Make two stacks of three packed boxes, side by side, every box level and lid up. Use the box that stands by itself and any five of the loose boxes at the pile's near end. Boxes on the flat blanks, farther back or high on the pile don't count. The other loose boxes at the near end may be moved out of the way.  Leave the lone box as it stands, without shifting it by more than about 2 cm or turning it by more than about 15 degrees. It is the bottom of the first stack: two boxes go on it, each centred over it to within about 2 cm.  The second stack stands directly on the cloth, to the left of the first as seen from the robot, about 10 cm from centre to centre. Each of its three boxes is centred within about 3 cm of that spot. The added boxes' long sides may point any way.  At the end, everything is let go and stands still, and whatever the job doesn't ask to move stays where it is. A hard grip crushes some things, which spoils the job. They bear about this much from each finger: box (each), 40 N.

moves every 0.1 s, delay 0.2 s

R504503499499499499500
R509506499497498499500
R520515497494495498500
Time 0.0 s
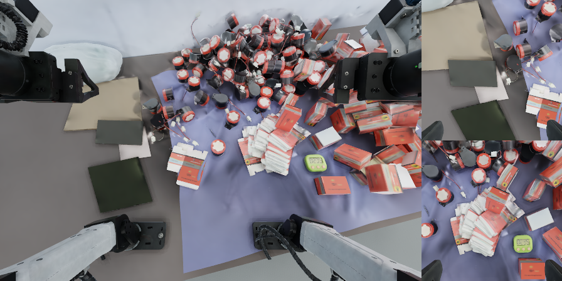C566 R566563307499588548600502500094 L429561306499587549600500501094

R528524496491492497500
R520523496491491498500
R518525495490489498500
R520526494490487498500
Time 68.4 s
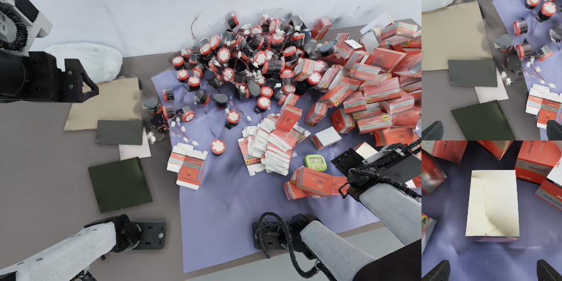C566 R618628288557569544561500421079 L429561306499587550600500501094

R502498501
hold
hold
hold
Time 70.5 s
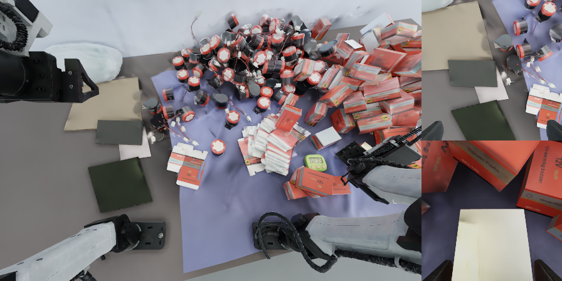C566 R631634297562565544560498420075 L429561306499587550600500501094

R498502501501500501490
R499502500501500501490
R498502500501500501490
R498503500500500501490
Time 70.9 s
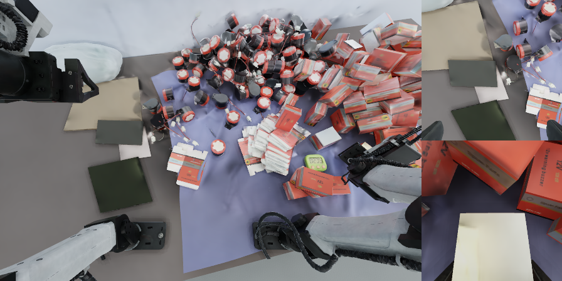C566 R631634298562564544560498420060 L429561306499587550600500501094

R497503500500500501490
R498503499500500501490
R498503499500500501490
R498503499500500502495
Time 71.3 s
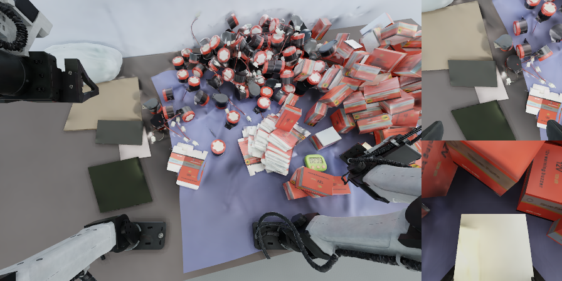C566 R632634298562564545560498420052 L429561306499587550600500501094

R497503499500500502495
R498503499500500502495
R497503499500500502505
R498503499
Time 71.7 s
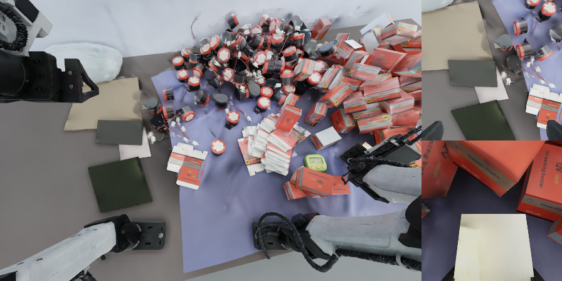C566 R632634298563564545559498420051 L429561306499587550600500501094

R498503499
R498503499
R498503499
R498503499
R498503499
R497503499
R498503499
R498503499
R498503499
R498502499
R498503499
R498502499
R498502499
R498502499
R498502499
R498502499
R498502499
R498502499
R498502499
R498502499
R498502499
R498502499
R498500499
R497498499
R496490497
R494482494
R490473484500505506500
R488465476501509509500
R492460473503514511500
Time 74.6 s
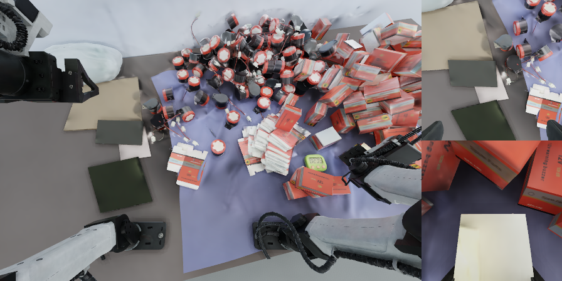C566 R629633296559568544560500420051 L429561306499587550600500501094

R497459476504516512500
R502463481505517514500
R502467483505517515500
R503472486505518515500
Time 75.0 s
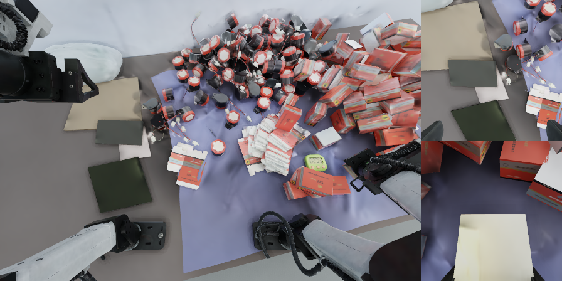C566 R623627287551578537549509413051 L429561306499587550600500501094

R504474489505518515500
R507475493505518514500
R510479495505518514500
R510486496504517516500
